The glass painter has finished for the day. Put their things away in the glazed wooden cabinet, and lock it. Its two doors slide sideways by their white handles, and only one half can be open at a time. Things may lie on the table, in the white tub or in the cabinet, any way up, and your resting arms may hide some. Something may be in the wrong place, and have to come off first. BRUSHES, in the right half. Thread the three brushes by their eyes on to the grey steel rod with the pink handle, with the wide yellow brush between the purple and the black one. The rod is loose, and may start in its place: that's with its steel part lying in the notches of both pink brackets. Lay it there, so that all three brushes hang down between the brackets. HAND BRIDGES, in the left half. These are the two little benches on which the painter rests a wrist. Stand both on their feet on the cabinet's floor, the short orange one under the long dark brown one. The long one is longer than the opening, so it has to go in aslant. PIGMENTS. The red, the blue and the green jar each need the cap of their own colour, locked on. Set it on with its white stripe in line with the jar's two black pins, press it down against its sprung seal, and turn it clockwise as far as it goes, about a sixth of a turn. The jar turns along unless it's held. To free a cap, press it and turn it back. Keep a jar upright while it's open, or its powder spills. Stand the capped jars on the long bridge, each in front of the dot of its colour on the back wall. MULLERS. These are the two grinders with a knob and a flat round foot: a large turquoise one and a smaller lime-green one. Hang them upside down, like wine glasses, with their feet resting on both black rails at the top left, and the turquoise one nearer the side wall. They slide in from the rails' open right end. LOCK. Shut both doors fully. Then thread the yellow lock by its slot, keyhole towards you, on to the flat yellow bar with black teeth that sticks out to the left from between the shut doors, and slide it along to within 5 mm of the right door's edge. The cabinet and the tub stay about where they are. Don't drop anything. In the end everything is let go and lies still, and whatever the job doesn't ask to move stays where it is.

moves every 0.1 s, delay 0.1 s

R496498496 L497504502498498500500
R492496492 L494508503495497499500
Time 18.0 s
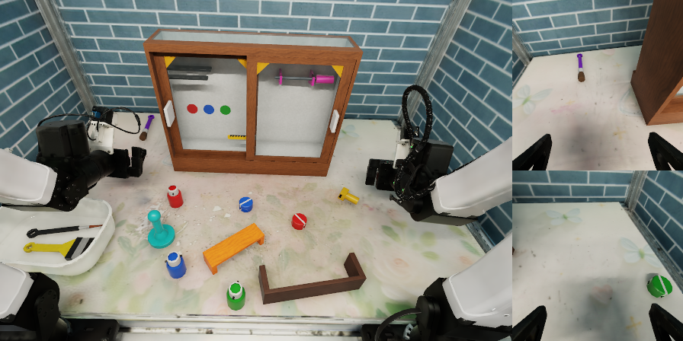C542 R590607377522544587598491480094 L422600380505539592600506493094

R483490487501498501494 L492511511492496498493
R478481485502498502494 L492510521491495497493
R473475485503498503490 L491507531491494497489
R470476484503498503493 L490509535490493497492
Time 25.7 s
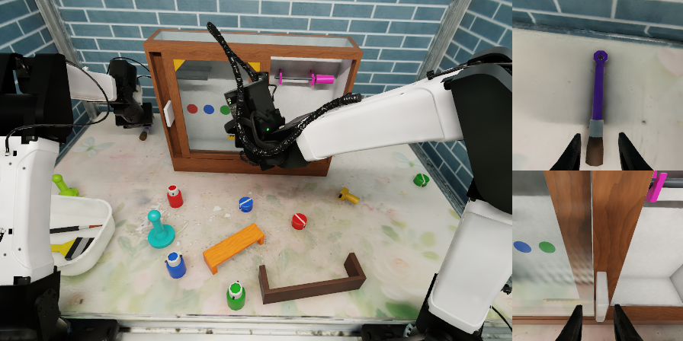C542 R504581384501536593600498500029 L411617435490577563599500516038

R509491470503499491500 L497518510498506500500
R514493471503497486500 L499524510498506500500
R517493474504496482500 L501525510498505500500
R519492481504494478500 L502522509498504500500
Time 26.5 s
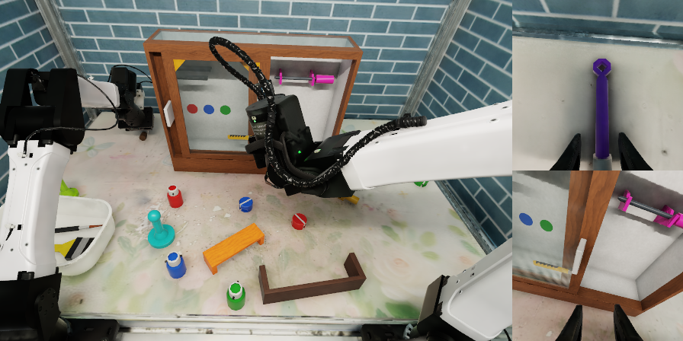C542 R513576369499530595594468511029 L409624442493576564599500511038

R520490502507493471505 L501507500
R520488505507493471500 L501507498
R518488506507493472500 L502508498
R515487509507493472500 L502508497
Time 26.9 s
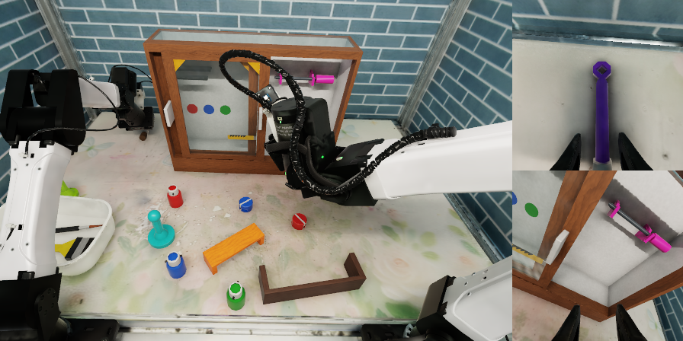C542 R521573369502525597581443513033 L409624442493576565599500511038

R514488510507492472500 L502508497
R514487512507492471500 L501506498
R514487514507493471500 L501504498
R512489517506493471505 L501503498
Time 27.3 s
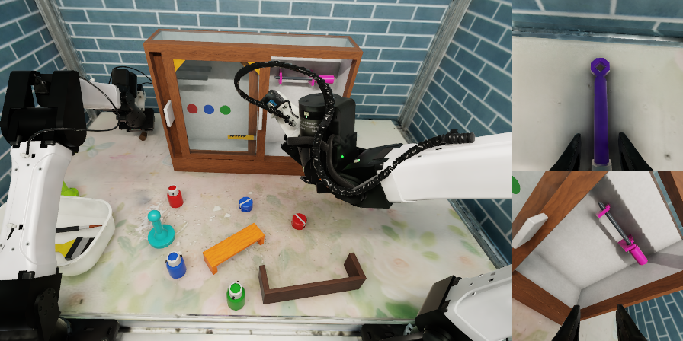C542 R529570373503518598561422513033 L410626442494577564600500510038

R510493519505493471505
R510491522506493471500
R509488524507494471500
R507490526507494472500
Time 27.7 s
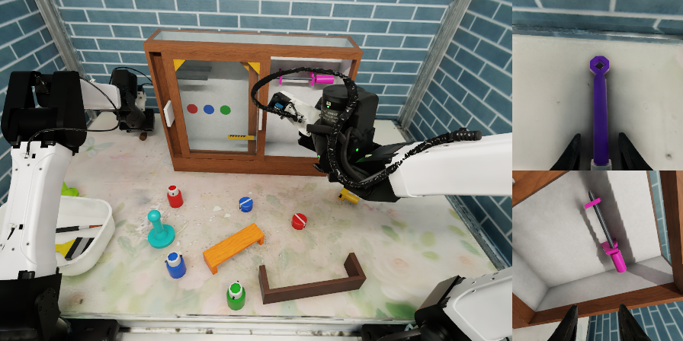C542 R536566378505512599537408509038 L410626442494577564600500509038

R504492526506494474500
R500493522505494480500
R498490519505495484500
R496488518505495488500
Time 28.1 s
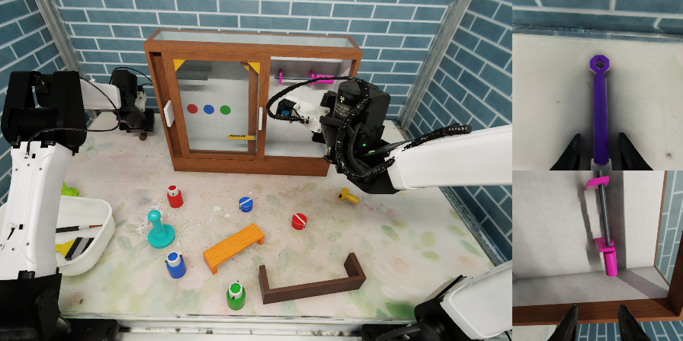C542 R541566384505508600513401507038 L410626442494577563600500509038

R496487518505496490500
R495488516504497493500
R494490514504497495500
R494491514504497496500
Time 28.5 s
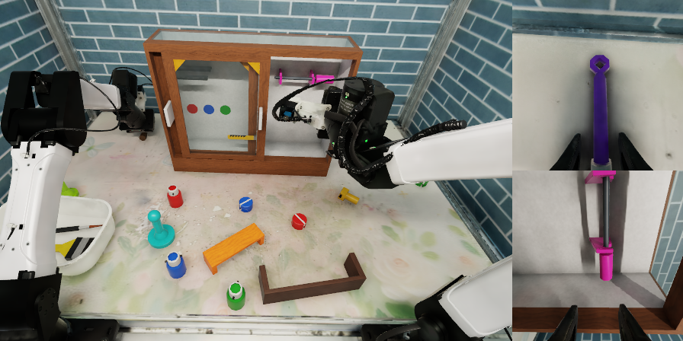C542 R543564388505505600502400505038 L410626442494577563600500509038

R494492514503497497500
R494490510503497498500
R494487505504497500500
R494489504503497501500 L500500500500499500463
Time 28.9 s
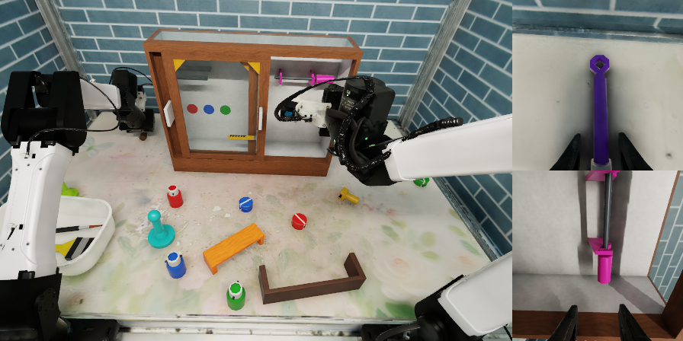C542 R543564389504504600498400504038 L410626442494577563600500509038

R494489504503498502500 L500500500500499500463
R495490504503498502500 L500500500500499500485
R495490504503498502500 L499500500500500500485
R495490504503498502500 L499500500500499500485
R495489504503498502500
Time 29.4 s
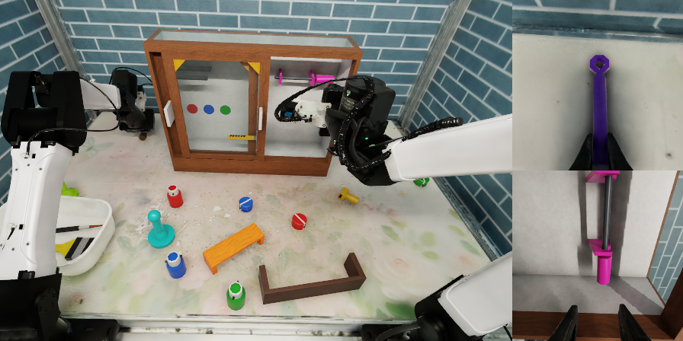C542 R543564389503504600498400504038 L410626442494577563600500509016

R495490504503499502500
R496492504
R497497502
R498502501
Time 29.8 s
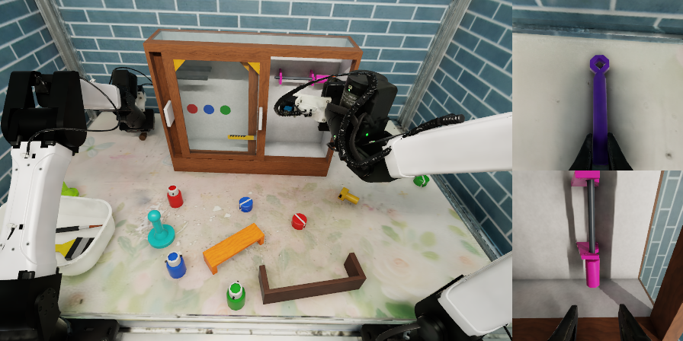C542 R542560390503500600499400500038 L410626442494577563600500510016

R498505501
R498505501
R499504501
hold
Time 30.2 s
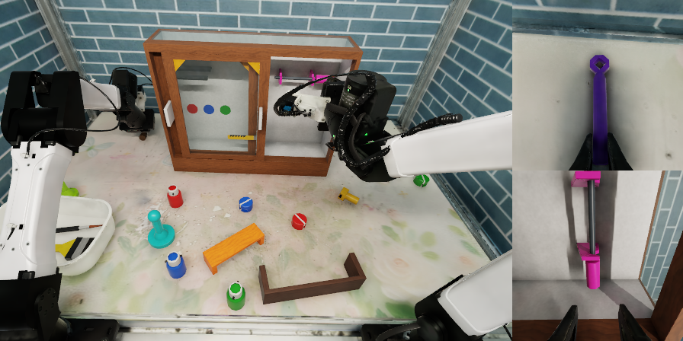C542 R542561390503501600499400501038 L410626442494577563600499510016

hold
hold
R499501503 L500495500500501501508
R499501506500500502500 L500491500
R498501513 L502482494500502500500
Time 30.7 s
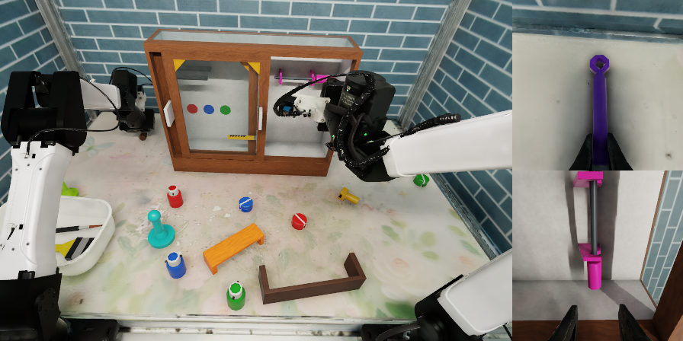C542 R542561391503501600499400501038 L410626442494577563600499510016

R497501517 L503473489500503500500
R498500521 L507465477499506501500
R499501521500499502500 L510457469500509501500
R500500517 L511455475502510501500
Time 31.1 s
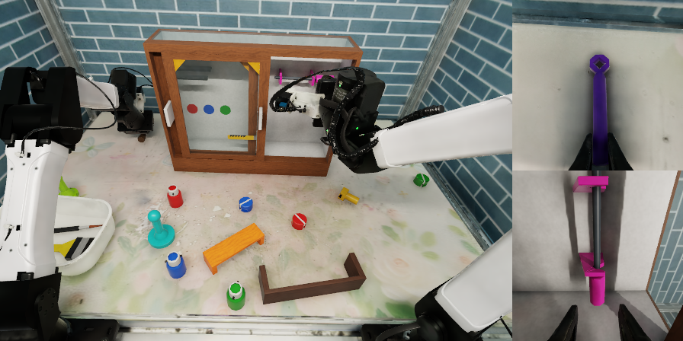C542 R540562396502502600500400502038 L410626437495580560600500509016

R501500514499499501500 L512456475505512501500
R501501512 L514463472506513500500
R501504512 L516471465505515500500
R501507511 L516474468507515500500
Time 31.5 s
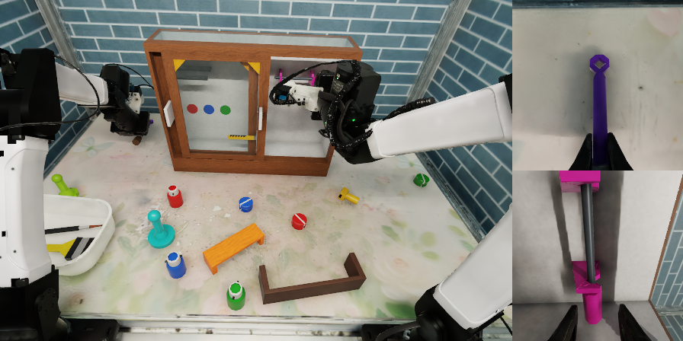C542 R540561401502501600501400501038 L414620424500582557600500500016

R501507510498500499500 L515476471510516500500
R501504509 L515480472510516500500
R502502508 L514485476511515500500
R502503506 L512488483511513500500
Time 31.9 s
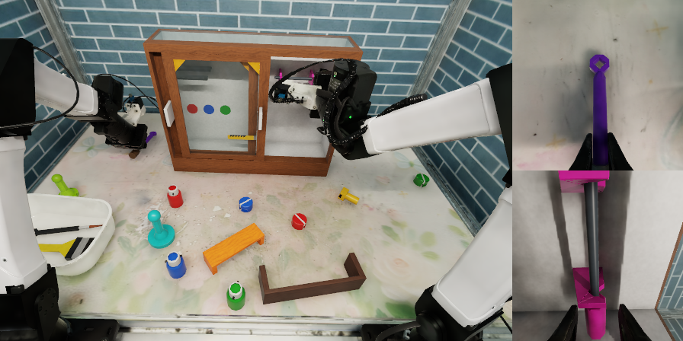C542 R540561404502501600501400501038 L418622410509583555599498487016

R502504504 L510488489511511500500
R502505503 L507484497511509500500
R502505502 L505484502511507500500
R502505502 L504485504510506500500
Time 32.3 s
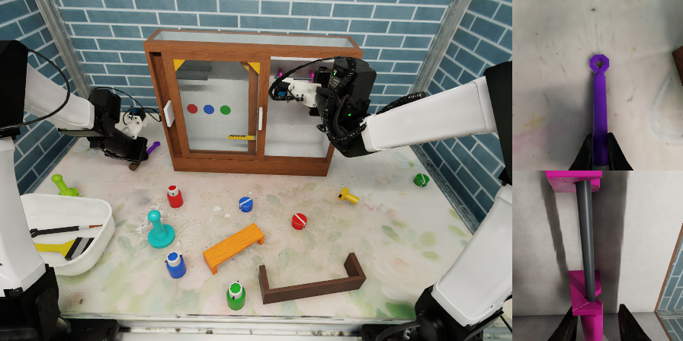C542 R540561405501500600501400500038 L420625402513582555598498479016

R502505502 L504488503509505500500
R502505501 L504489502508505500500
R502505501 L503489502506505500500
R502505501 L503492502505504500500
